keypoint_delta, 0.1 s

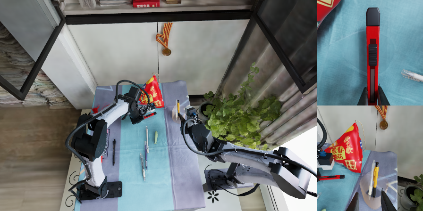R 112 766 396, -33 25 91, 94 0 35, 29. L -121 897 442, 21 97 13, 40 4 -92, 13. Camera 933, -1 86 51, 100 1 0

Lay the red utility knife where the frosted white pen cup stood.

R500500500496500498504500502 L494520495496500501507502478
